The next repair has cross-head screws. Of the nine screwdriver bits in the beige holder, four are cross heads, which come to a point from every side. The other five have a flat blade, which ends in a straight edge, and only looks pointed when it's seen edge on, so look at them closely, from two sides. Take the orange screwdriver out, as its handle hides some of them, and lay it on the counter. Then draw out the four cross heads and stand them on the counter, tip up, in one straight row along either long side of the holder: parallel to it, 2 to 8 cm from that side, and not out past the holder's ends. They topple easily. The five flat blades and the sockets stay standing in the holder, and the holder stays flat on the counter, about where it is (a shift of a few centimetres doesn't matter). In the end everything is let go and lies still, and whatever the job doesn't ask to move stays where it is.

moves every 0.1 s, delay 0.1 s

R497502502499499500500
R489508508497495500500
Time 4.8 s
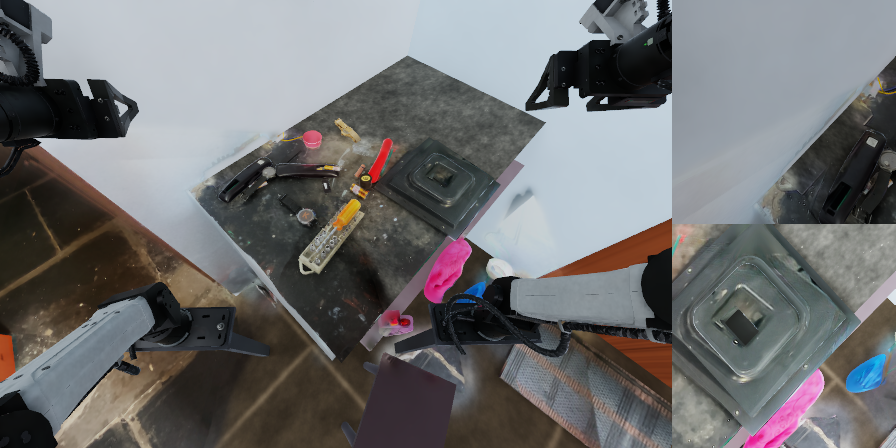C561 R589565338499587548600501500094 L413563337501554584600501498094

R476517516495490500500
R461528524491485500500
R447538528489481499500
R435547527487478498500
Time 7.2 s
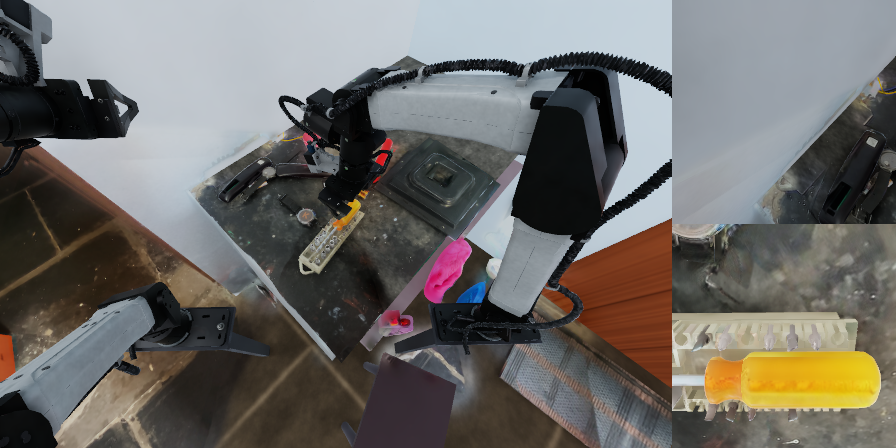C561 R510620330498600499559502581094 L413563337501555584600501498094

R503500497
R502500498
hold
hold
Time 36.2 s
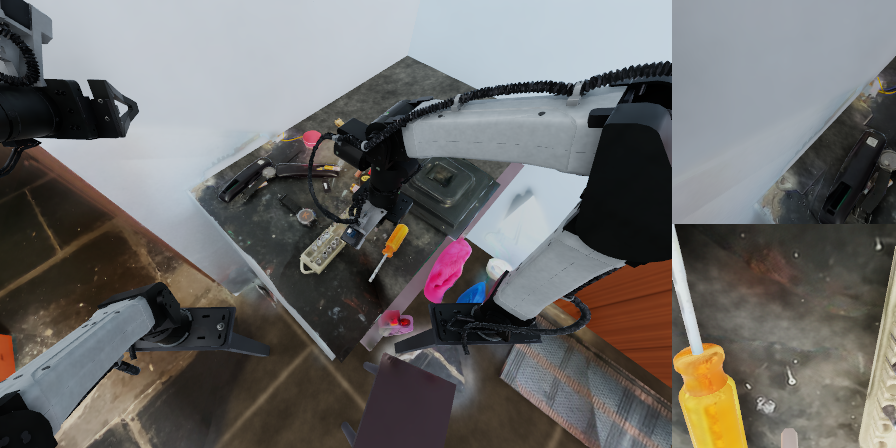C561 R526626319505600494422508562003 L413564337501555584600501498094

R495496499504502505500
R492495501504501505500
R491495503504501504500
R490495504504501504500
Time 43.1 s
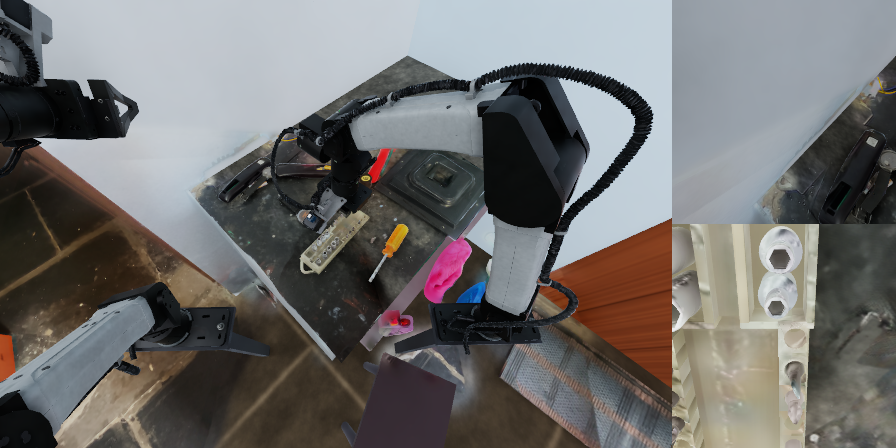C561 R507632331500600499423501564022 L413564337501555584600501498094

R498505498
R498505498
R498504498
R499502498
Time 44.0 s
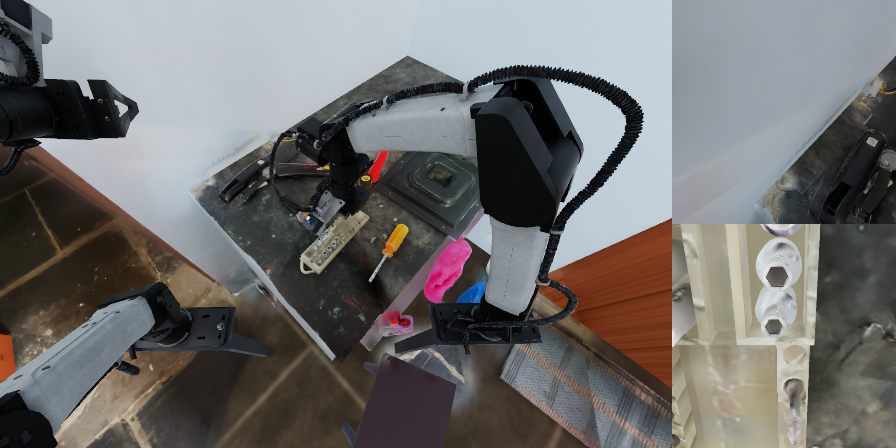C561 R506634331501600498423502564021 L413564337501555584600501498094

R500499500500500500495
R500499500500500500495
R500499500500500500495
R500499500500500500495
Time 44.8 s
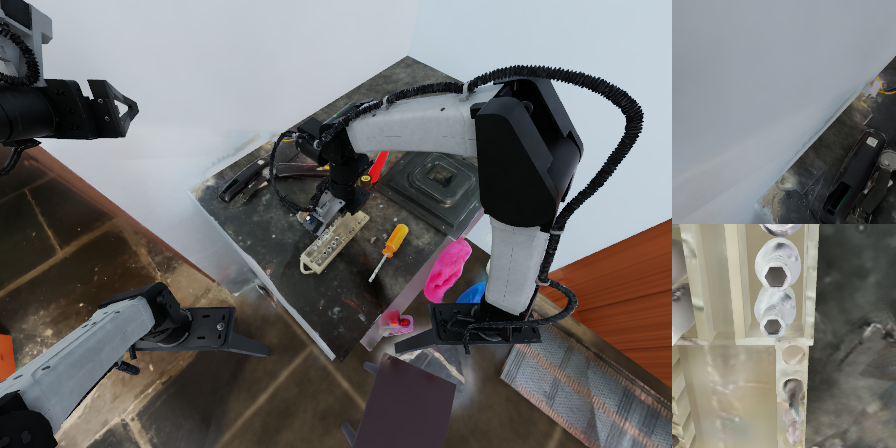C561 R506634331501600498423502564003 L413564337501555584600501498094

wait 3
R499493501500500500508
R498487501
R499475501
R499464501
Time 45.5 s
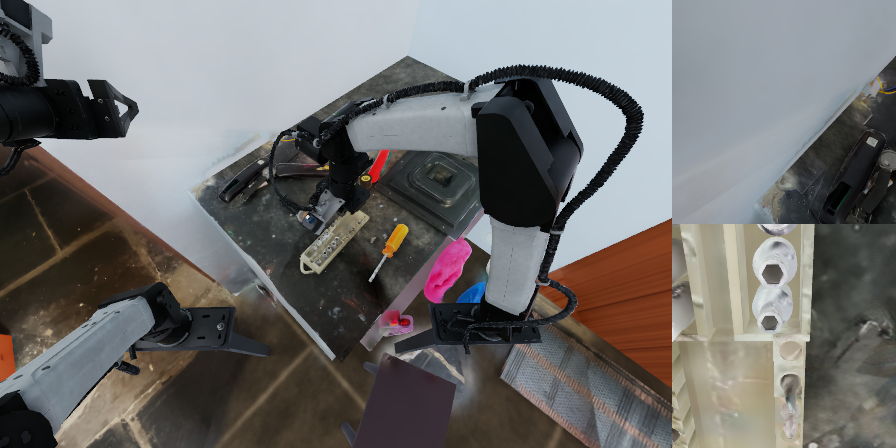C561 R506632331501600498423502564003 L413564337501555584600501498094

R509468488
R520474475
R523481473
R525485471
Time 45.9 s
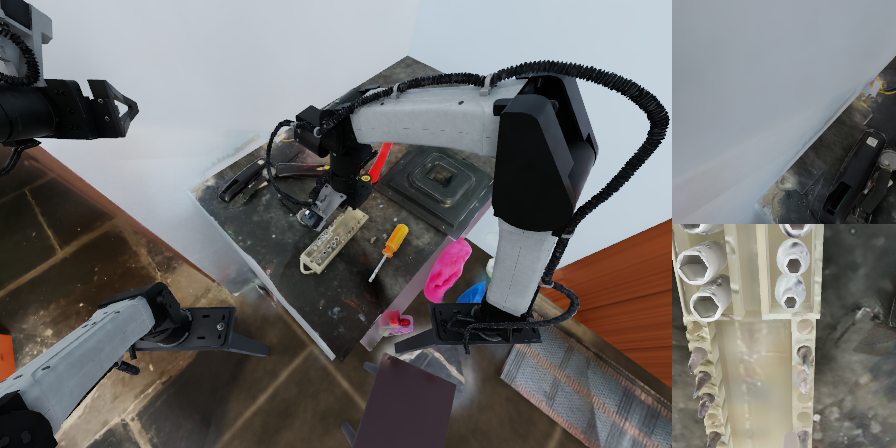C561 R509626326502600497423503564003 L413564337501555584600501498094

R521489475
R522494475
R512493485
R507494490502501504500
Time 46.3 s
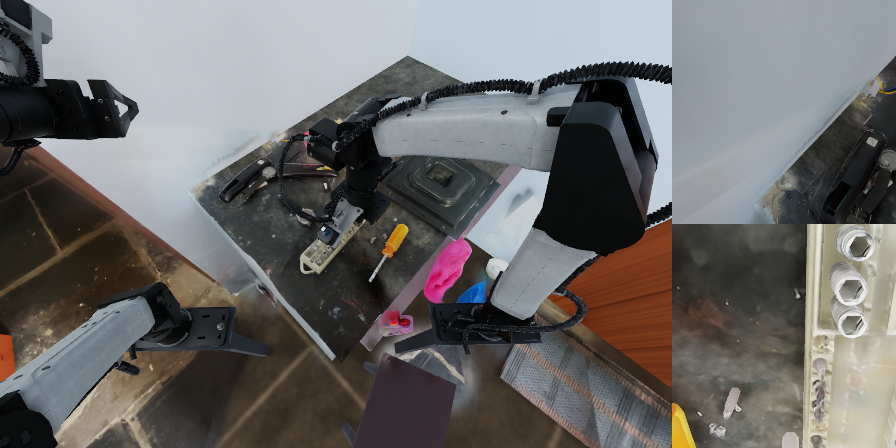C561 R516625318505600495423507564003 L413564337501555584600501498094

R505496493503501504500
R506497491502500503500
R505496491503500504500
R503495493503500504500
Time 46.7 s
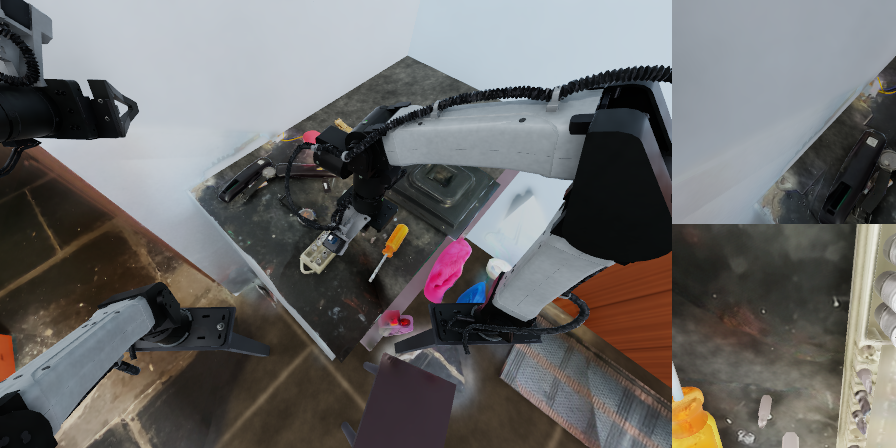C561 R518626315505600495423507564003 L413564337501555584600501498094

R504495494503500504500
R502495496503500504500
R503496495503500504500
R502496496503500504500
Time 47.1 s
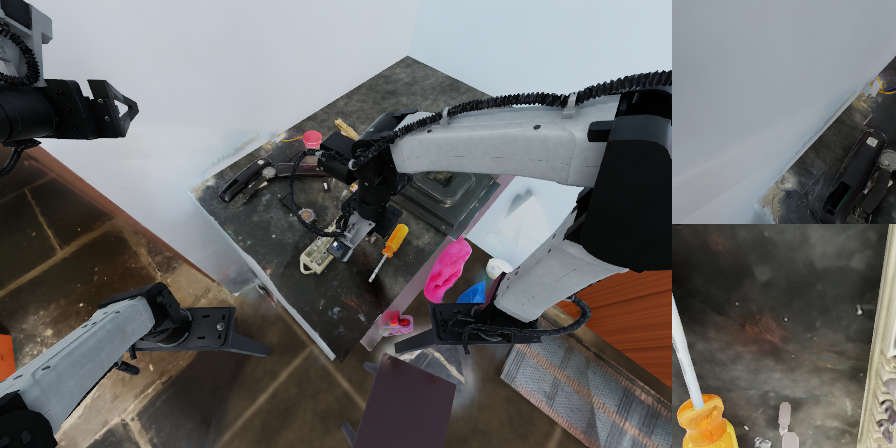C561 R520626313505600496423506564003 L413564337501555584600501498094

R501495498502500504500
R499494501502501504500
R498494501502501504500
R498494501502501503500
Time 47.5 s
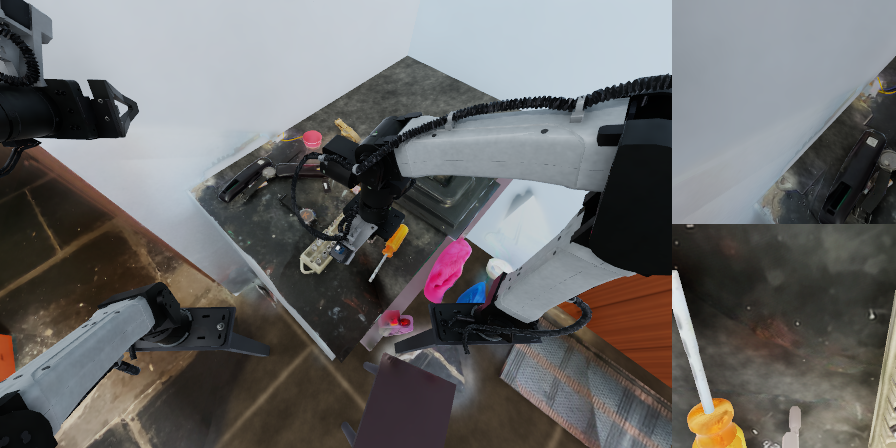C561 R521626312504600496423506564003 L413564337501555584600501498094

R498494501502500503500
R499495501502500503500
R499497501
hold
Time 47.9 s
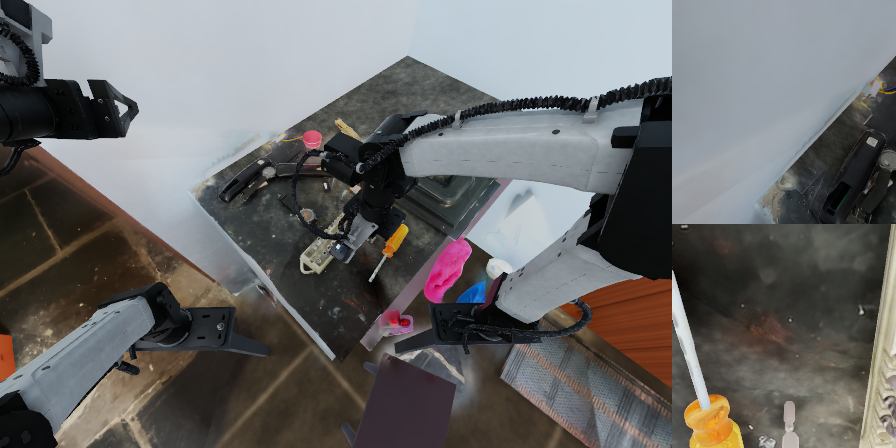C561 R520625312502600498423502564003 L413564337501555584600501498094

hold
hold
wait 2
R501511500
R501519500
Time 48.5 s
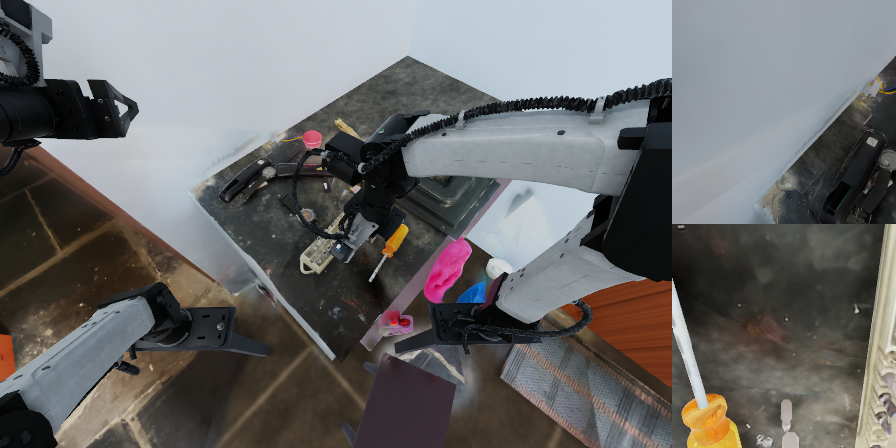C561 R520625312501600498423502564003 L413564337501555584600501498094

R501523500
R498519501
R497518502
R497518502
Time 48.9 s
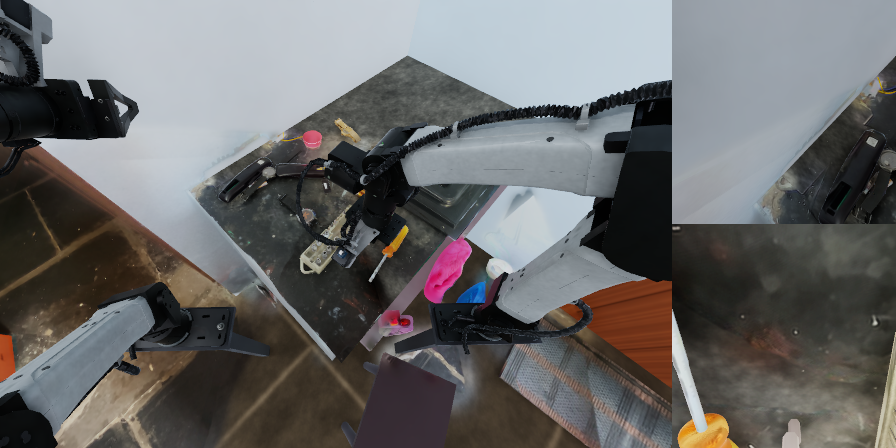C561 R521630312500600499423501564003 L413564337501555584600501498094

R499518501
R499518501
R500517500
R500517500
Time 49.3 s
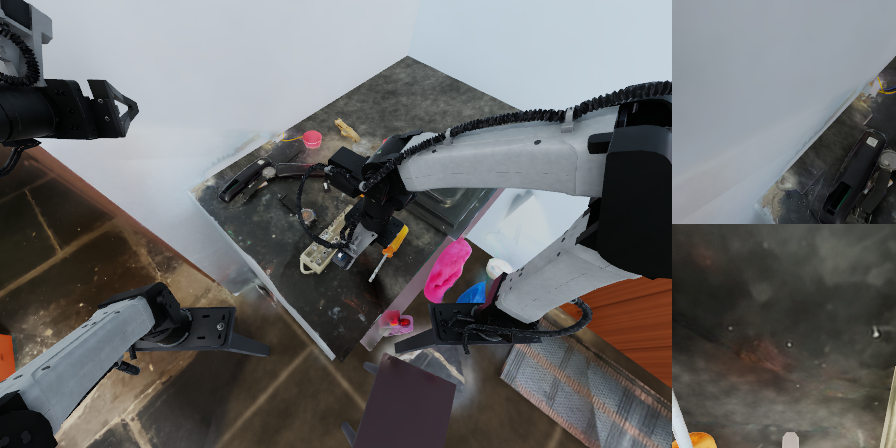C561 R520633312500600499423500564003 L413564337501555584600501498094

R500517500
R500514500
R500511500
R501508500
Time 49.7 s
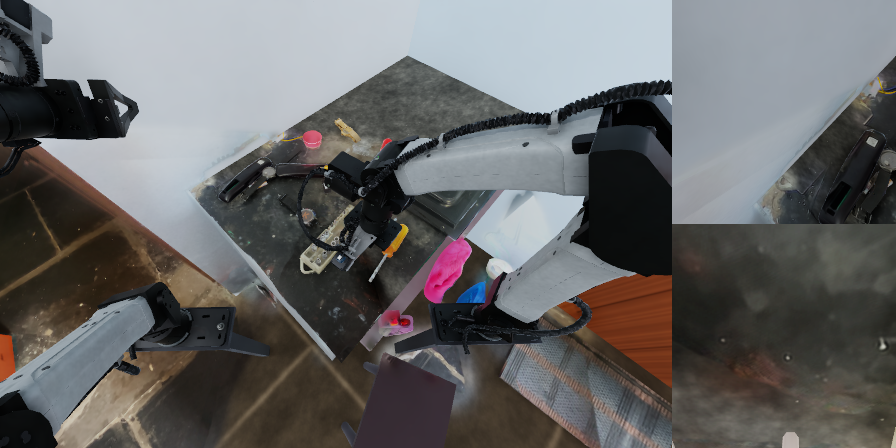C561 R520635312499600500423500564003 L413564337501555584600501498094

R501508499
R502508499498500498500
R502508499498500498500
R502507499
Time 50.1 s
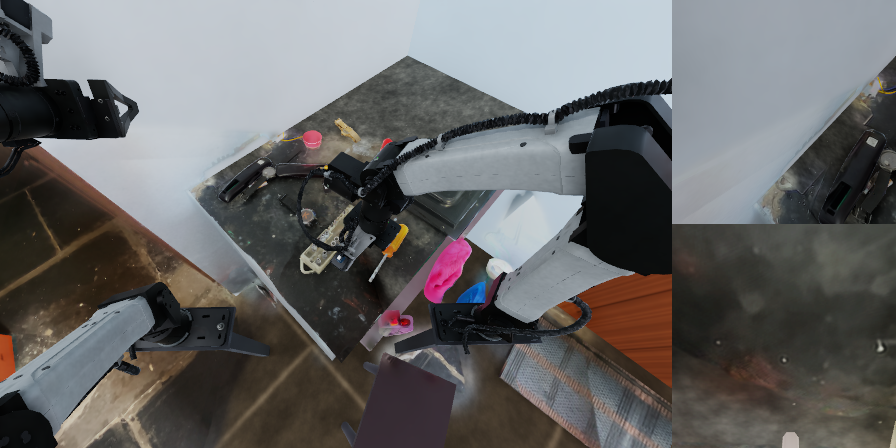C561 R520636312500600499423500564003 L413564337501555584600501498094

R501504499
hold
hold
hold
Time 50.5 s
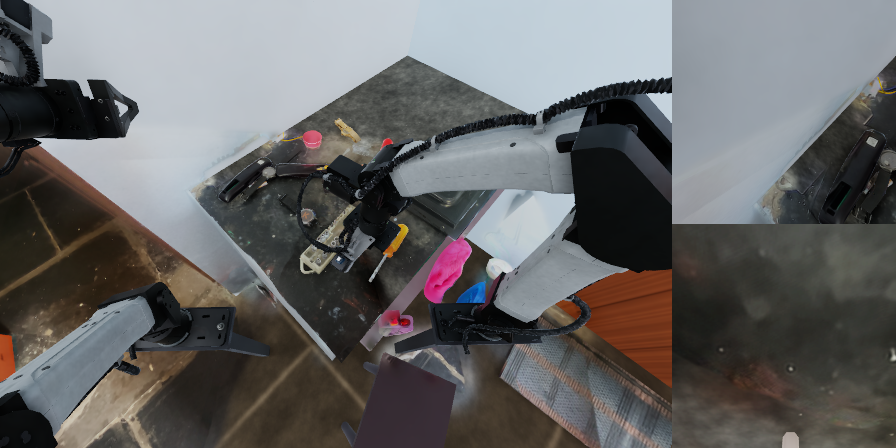C561 R520637312501600498423502564003 L413564337501555584600501498094

R500500499500500500520
R500500499500500500520
R500500499500500500512
hold
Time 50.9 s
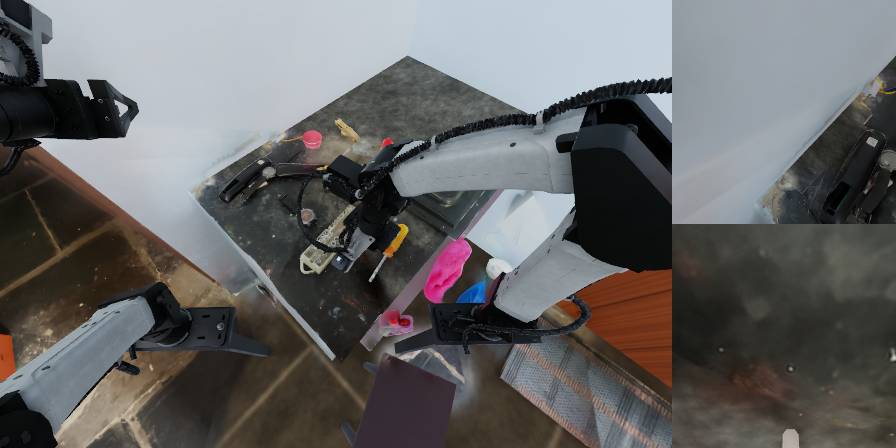C561 R520637312501600498423502564022 L413564337501555584600501498094

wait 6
R500488501
R500476500
R493461509
R486448517
R482462523501499501500
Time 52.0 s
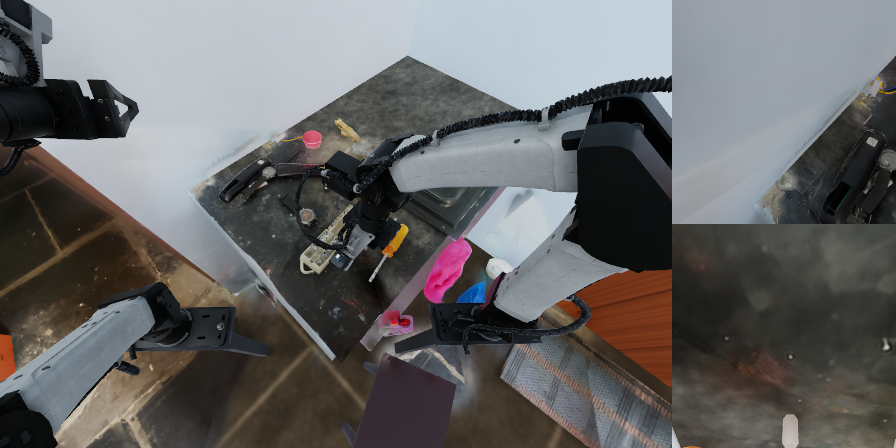C561 R517630314500600499423500564022 L413564337501555584600501498094

R489485519
R498508513496498494500
R499512510496498494500
R497504510498498498500
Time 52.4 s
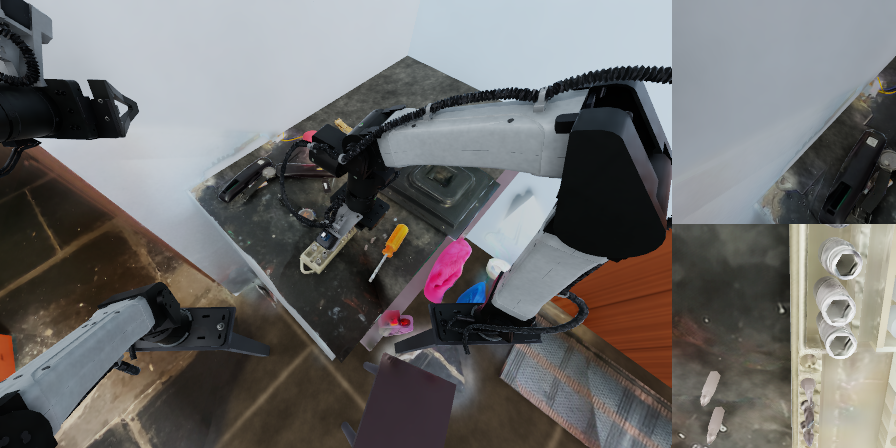C561 R513629320501600498423502564022 L413564337501555584600501498094

R497501508
R498501506
R498504504
R498506504
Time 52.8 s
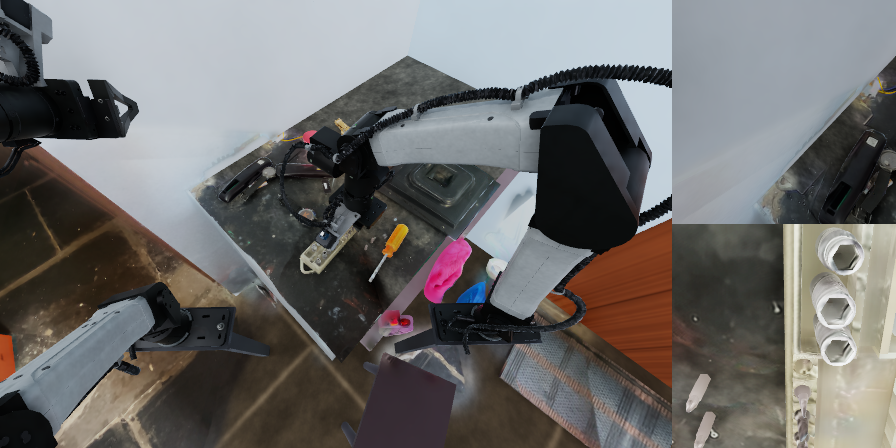C561 R513630321502600498423503564022 L413564337501555584600501498094

R498508504
R499510503
R500510502
R501507502
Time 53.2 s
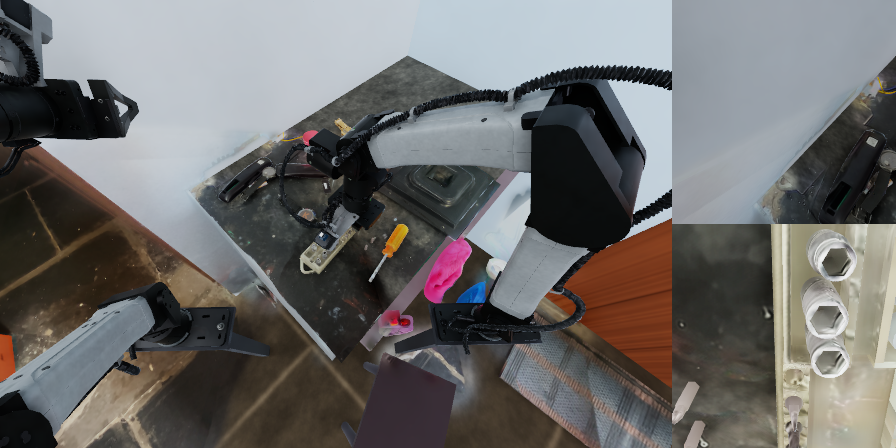C561 R513633321501600498423502563022 L413564337501555584600501498094

R500503502
R500502502
R501502502
R501502502
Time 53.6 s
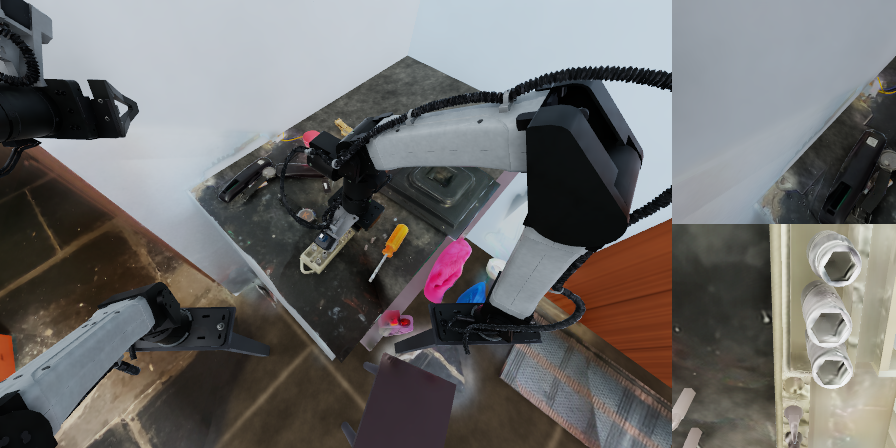C561 R512633321501600498423502563022 L413564337501555584600501498094

R501501502
hold
hold
hold
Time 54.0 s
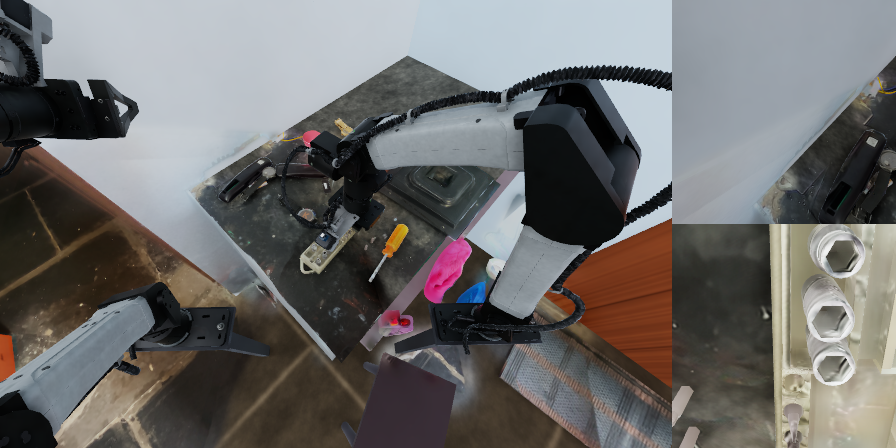C561 R513634322501600498422502563022 L413564337501555584600501498094

hold
R499500500500500500495
R500500500500500500495
R500500500500500500495
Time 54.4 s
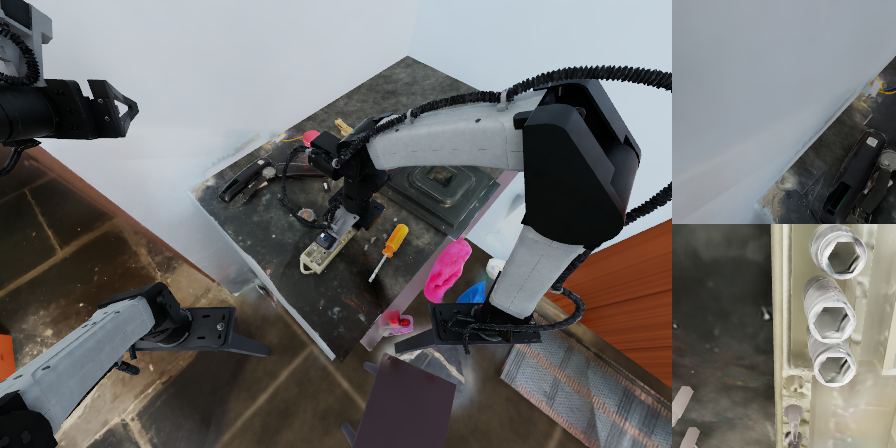C561 R513634322501600498422502563018 L413564337501555584600501498094

R499499500500500500495
R499499500500500500495
R499499500500500500495
R500499500500500500495
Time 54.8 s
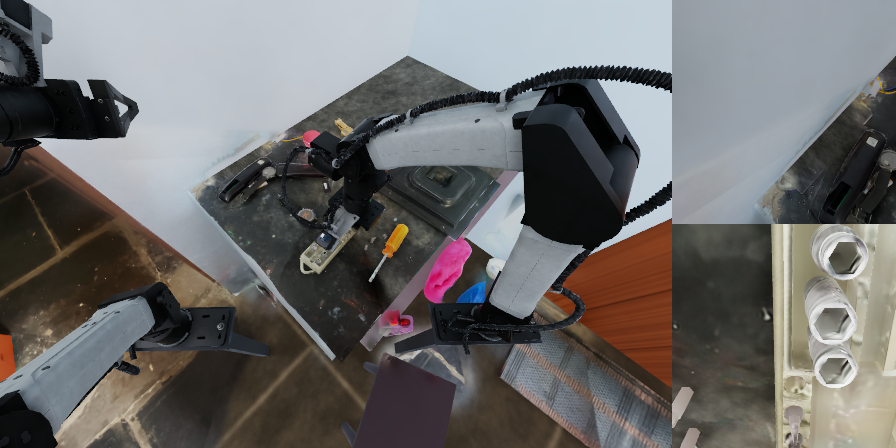C561 R513634322501600498422502563012 L413564337501555584600501498094

R500499500500500500495
R499499500500500500495
hold
hold
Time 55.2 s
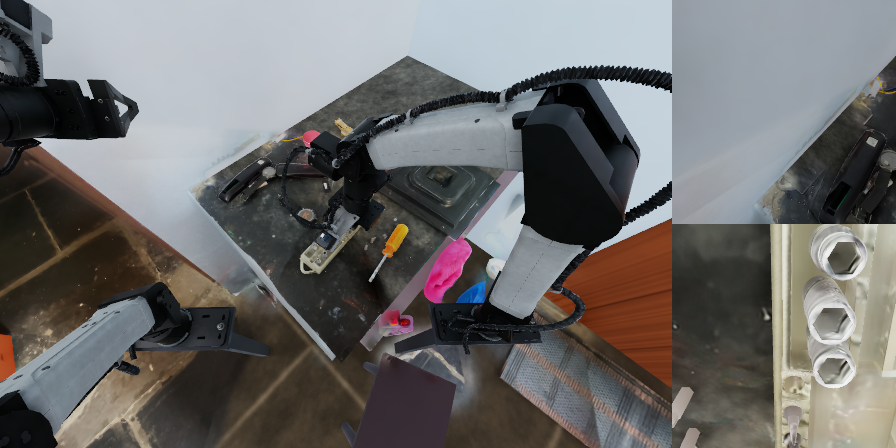C561 R513634322501600498422502563003 L413564337501555584600501498094

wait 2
R500493500
R500487500
R500475500
R500465500
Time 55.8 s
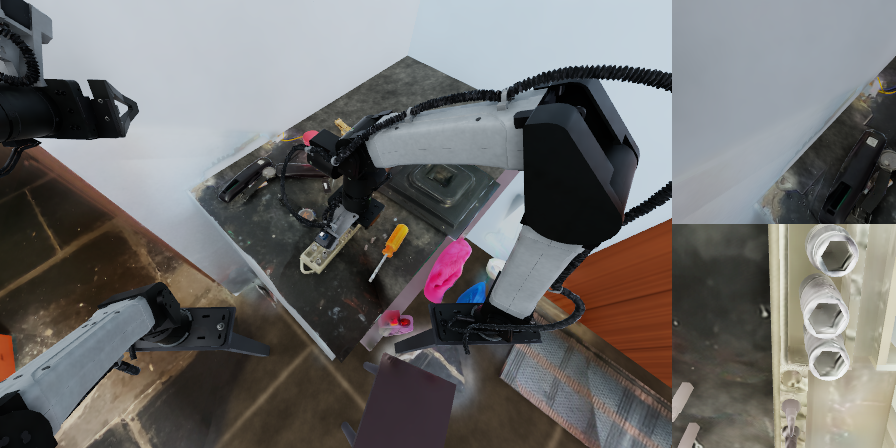C561 R512632322501600497422503563003 L413564337501555584600501498094

R504468486
R509475474
R515482466
R512488472
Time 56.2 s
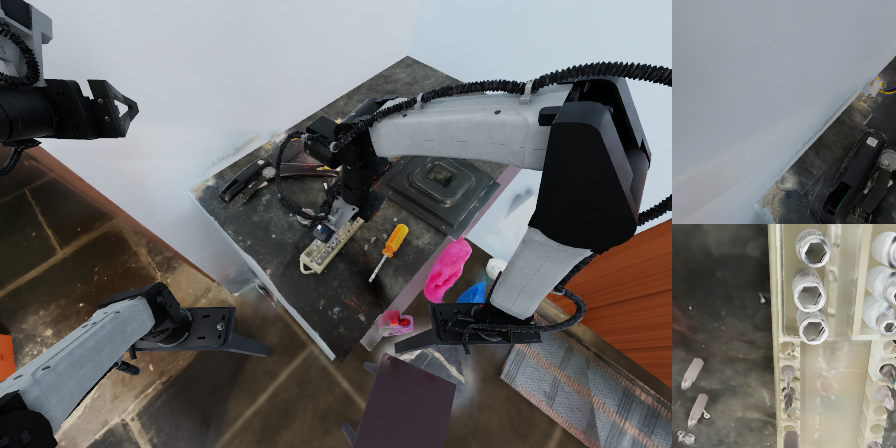C561 R512625319501600498421502562003 L413564337501555584600501498094

R511494476
R510499480
R510500479
R506498482
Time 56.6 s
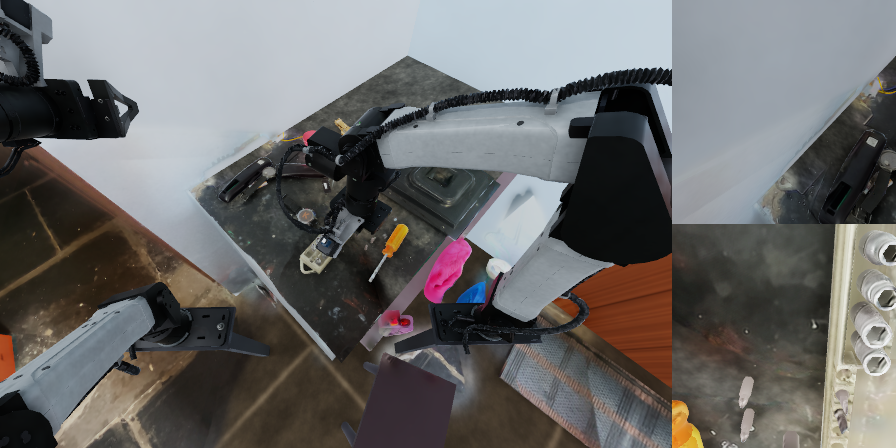C561 R515625313503600496421505562003 L413564337501555584600501498094

R504496486502502502500
R503497488503502503500
R502497489503502503500
R501497490503502503500
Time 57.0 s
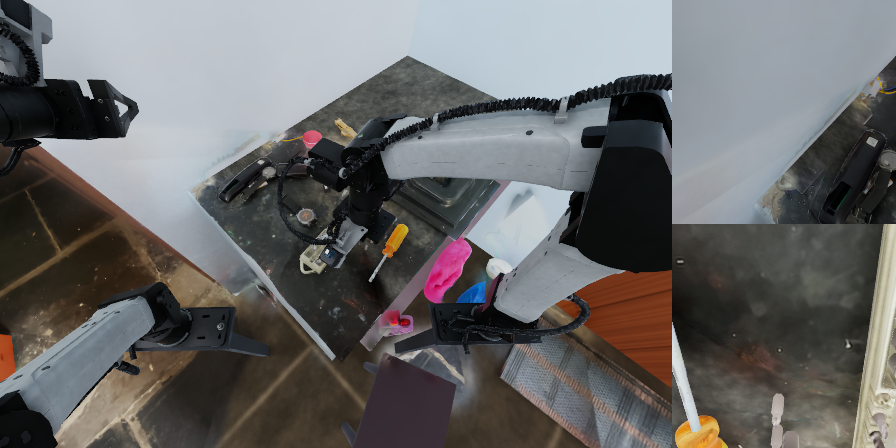C561 R516626309504600495422506562003 L413564337501555584600501498094

R500497492503502503500
R500496494503502503500
R501496496503502503500
R500495498503501504500
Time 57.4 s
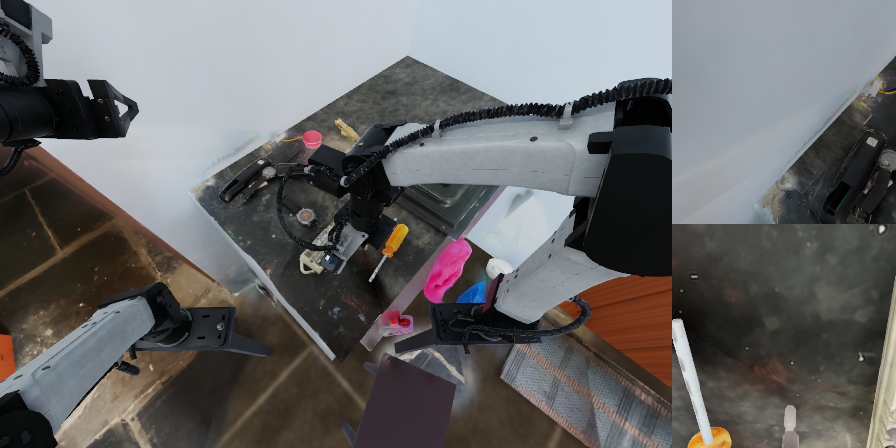C561 R516626307505600496422506562003 L413564337501555584600501498094

R500495498503501504500
R500495498503501503500
R500495498503501503500
R500495499502501502500
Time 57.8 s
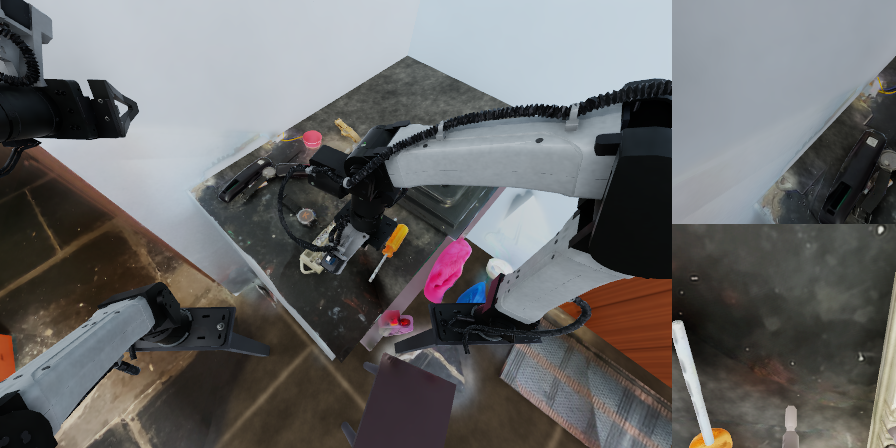C561 R516626307503600497422504563003 L413564337501555584600501498094

R500497500
hold
hold
hold
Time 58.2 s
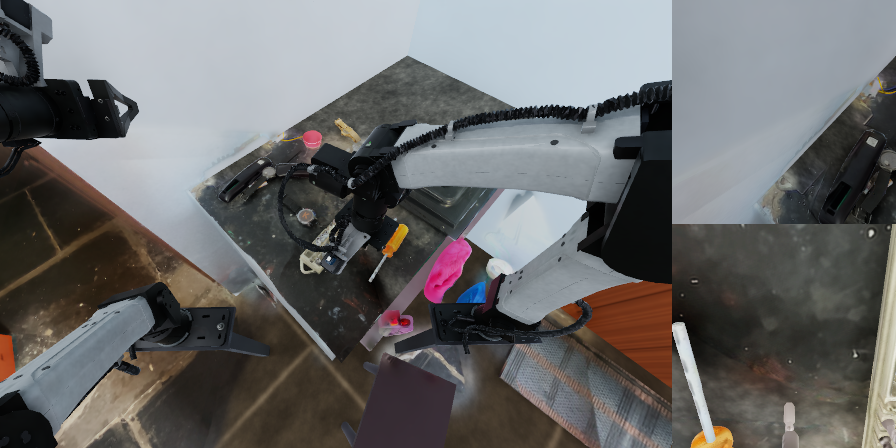C561 R516625307501600498423503563003 L413564337501555584600501498094

R501510500
R501518500
R501523501
R498519502
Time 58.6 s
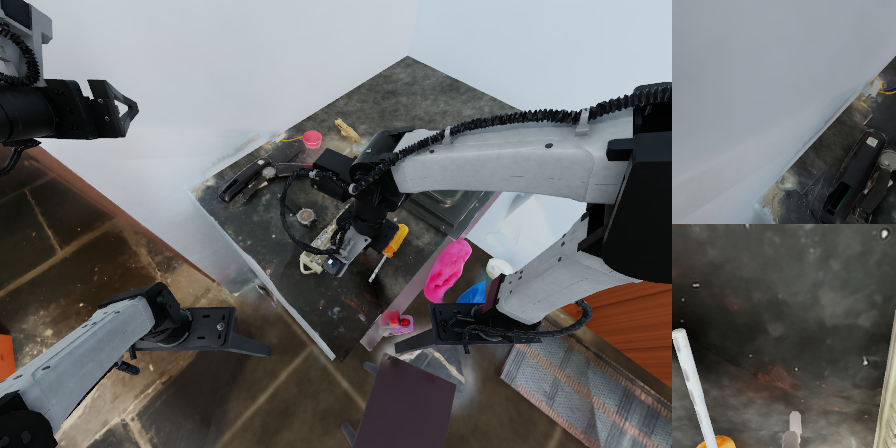C561 R517629306502600497423503563003 L413564337501555584600501498094

R497517503
R497517503
R499518502
R500518502
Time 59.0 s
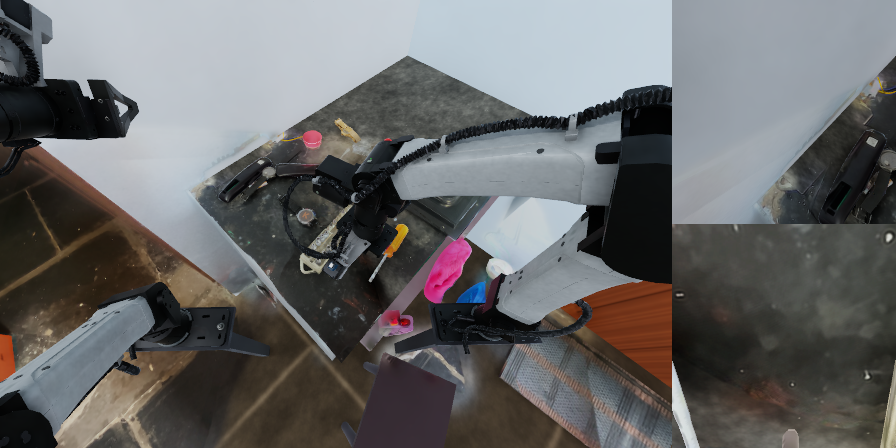C561 R516631307499600499423500563003 L413564337501555584600501498094

R500518501
R501518501
R501518501
R501515501
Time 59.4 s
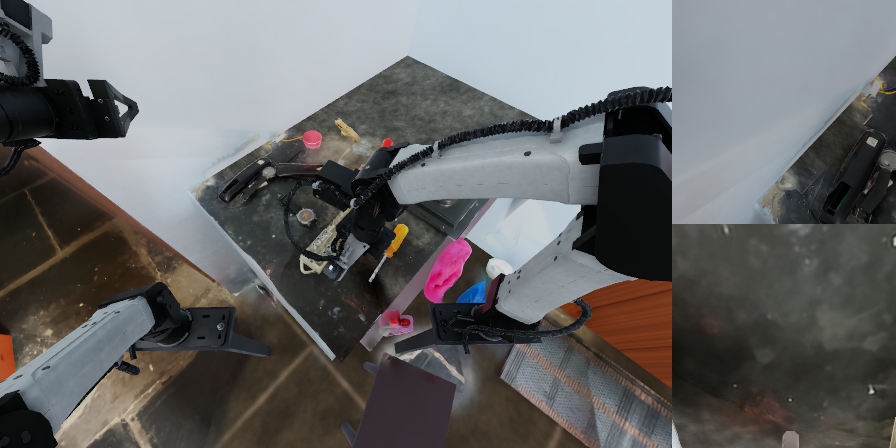C561 R516634307499600499423500563003 L413564337501555584600501498094

R501512501
R501509501
R502509500
R503509500499500497500
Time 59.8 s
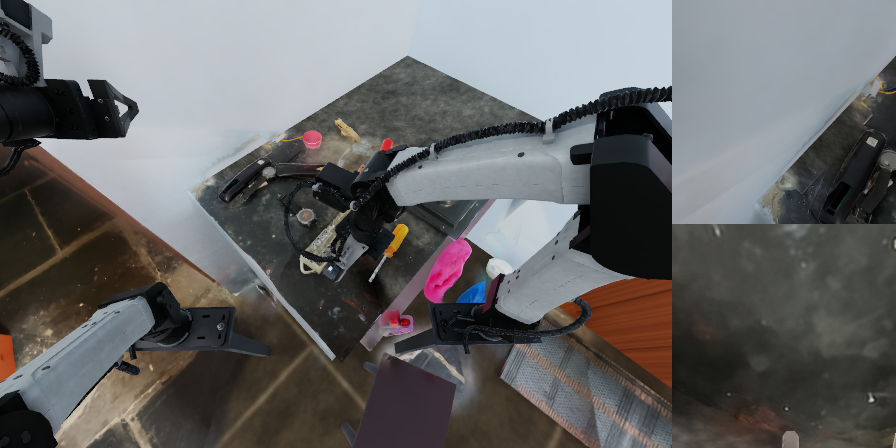C561 R516635307499600499423500563003 L413564337501555584600501498094

R503509500499500497500
R503508500
R502504500
hold
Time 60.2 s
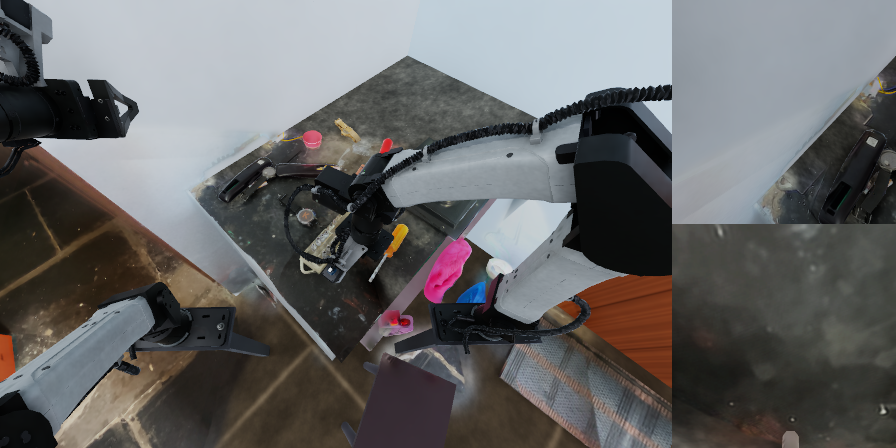C561 R516637307501600498423502563003 L413564337501555584600501498094

hold
hold
R500500501500500500520
R500500500500500500520
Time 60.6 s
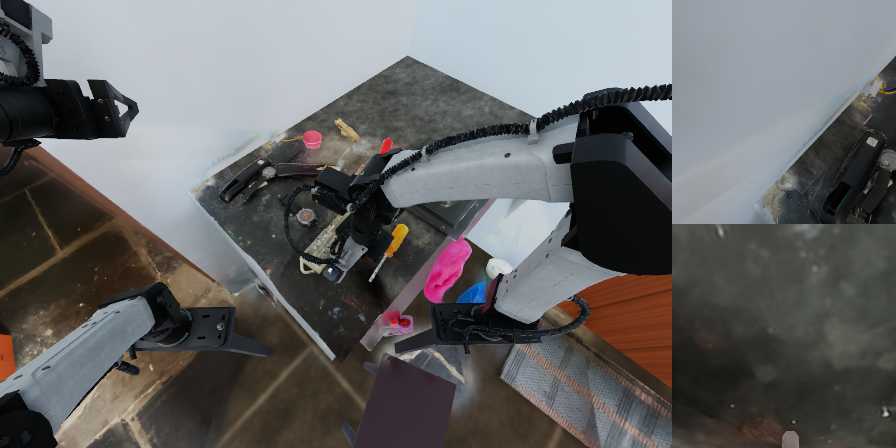C561 R516637307501600498423502563009 L413564337501555584600501498094

R500500500500500500513
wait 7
R500488500
R500476500
R493461510
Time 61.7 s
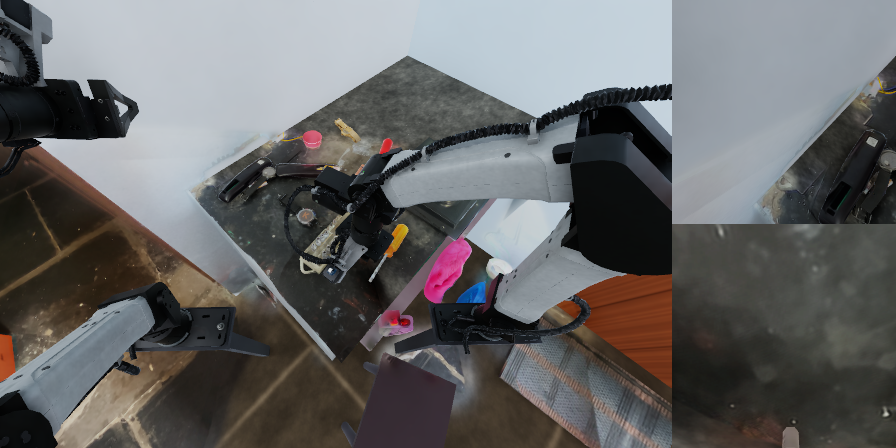C561 R517637306502600497423503563021 L413564337501555584600501498094

R485449520
R479458530501498501500
R483478533499498498500
R489497531497497494500
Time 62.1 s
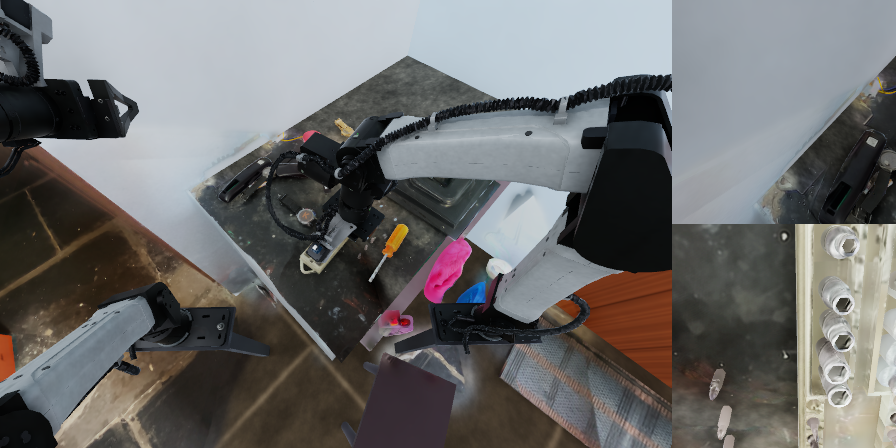C561 R507624316496600501423496564021 L413564337501555584600501498094

R490506527497497494500
R490505524498497497500
R492504520499497498500
R494503518499497499500
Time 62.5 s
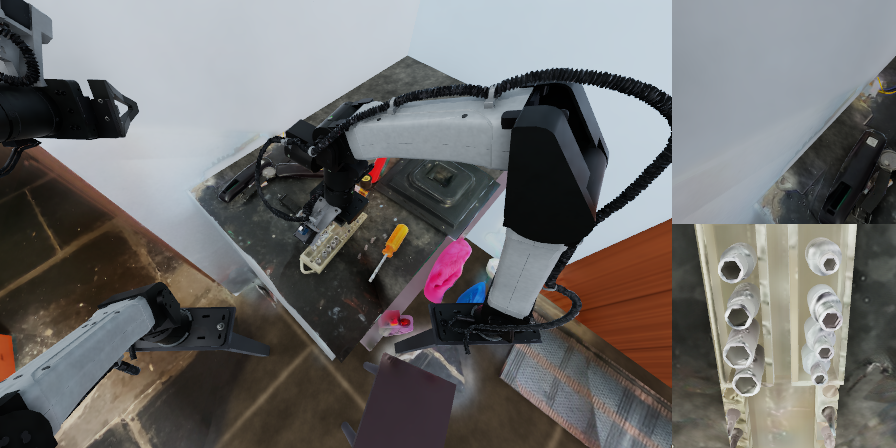C561 R503628323500600498422501563021 L413564337501555584600501498094

R495502514
R498503509
R501504505
R501504504
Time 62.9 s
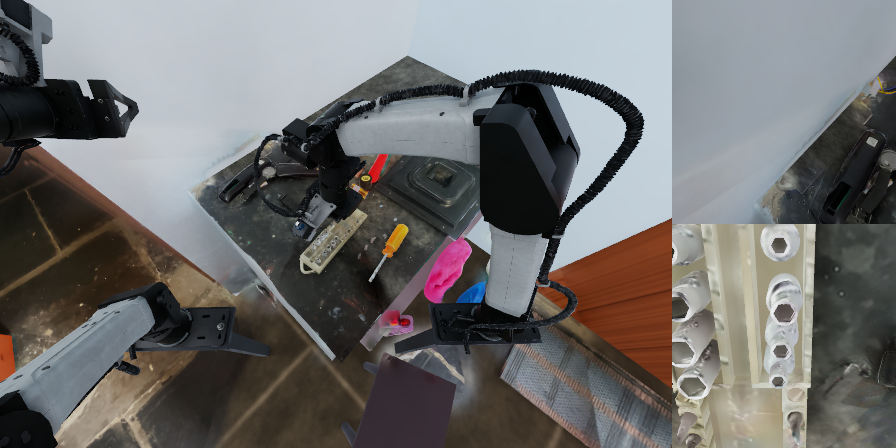C561 R501630326501600498422502562021 L413564337501555584600501498094

R501506505
R501509505
R502511504
R502510503
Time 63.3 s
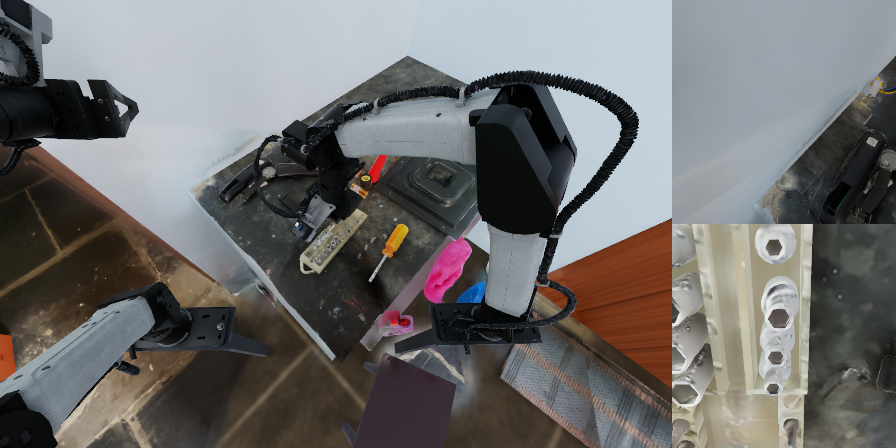C561 R501632326501600498422502562021 L413564337501555584600501498094

R502507504
R501504504
R502503504
R503503503
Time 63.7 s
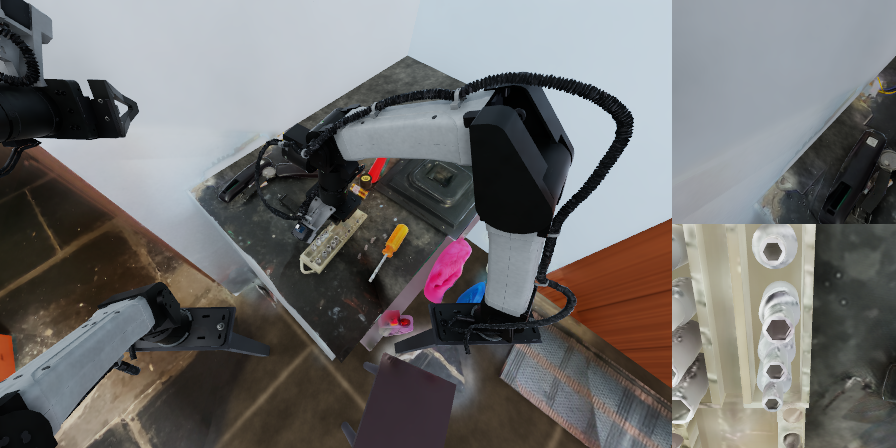C561 R501633326501600498422502562021 L413564337501555584600501498094

R503503503
R503503503
R501502502
hold
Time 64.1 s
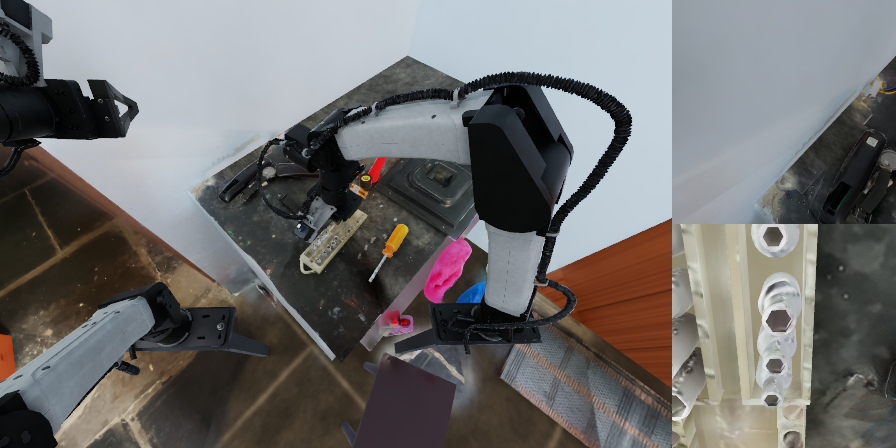C561 R502634327501600498421502562021 L413564337501555584600501498094

hold
hold
hold
R500499500500500500495
R500499500500500500495
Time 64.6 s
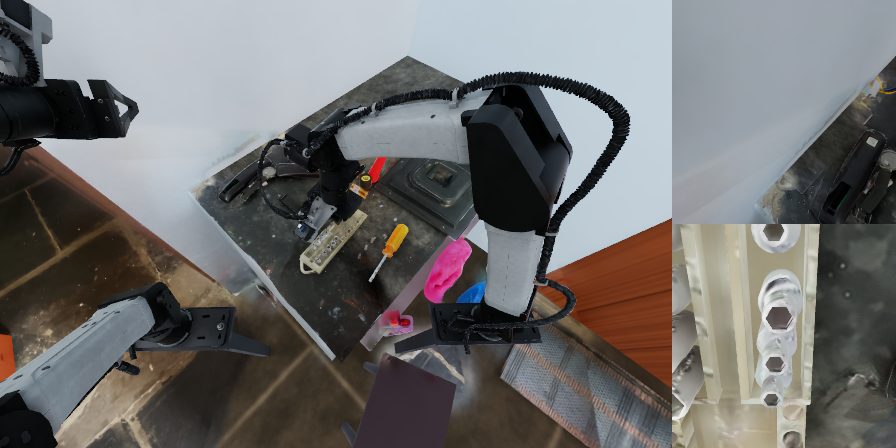C561 R502634327501600498421502561020 L413564337501555584600501498094

R500499500500500500495
R500499500500500500495
R500499500500500500495
R500499500500500500495
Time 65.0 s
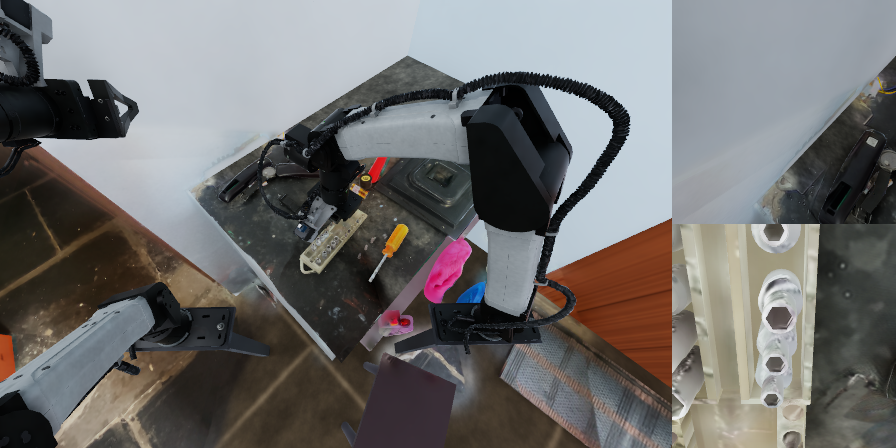C561 R502634327501600498421502561013 L413564337501555584600501498094

R500499500500500500495
R500499500500500500495
R500499500500500500495
hold
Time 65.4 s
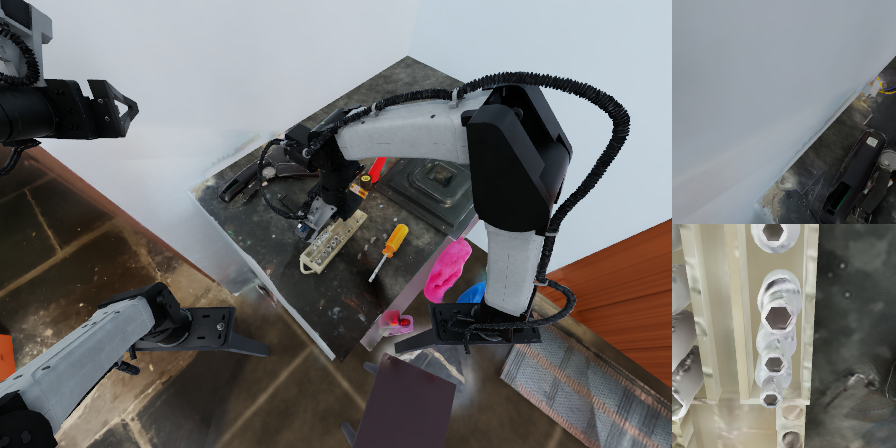C561 R502634327501600498421502561003 L413564337501555584600501498094

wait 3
R501493499500500500508
R501487499
R501475499
R501462499
R507464485
R514470471
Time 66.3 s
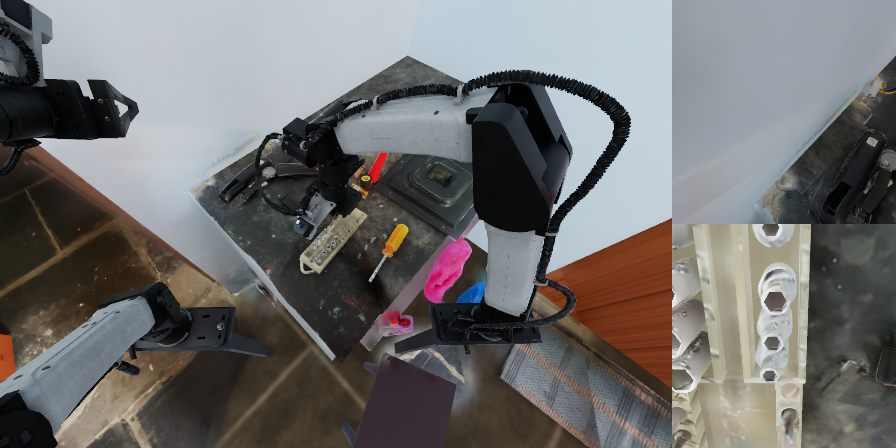C561 R501629327501600497421503561003 L413564337501555584600501498094

R517477465
R518482459
R515488460
R514491463501503501500
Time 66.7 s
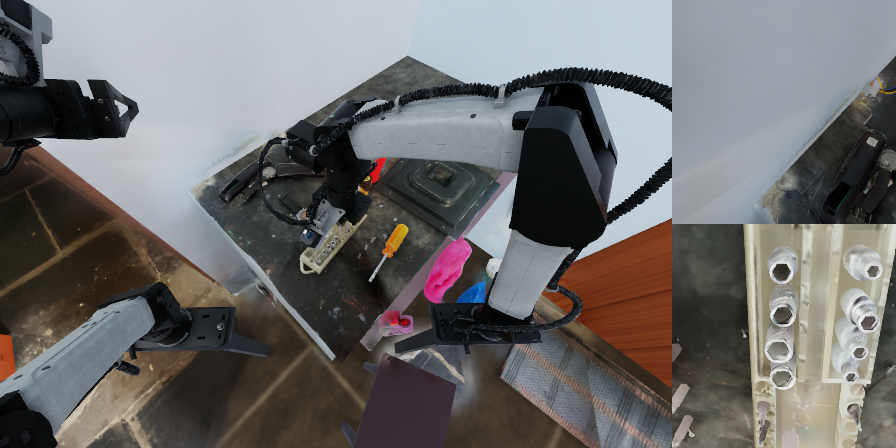C561 R507626316504600496420505559003 L413564337501555584600501498094

R506491477502503503500
R502492484503504504500
R502494486503503504500
R502495484502503504500
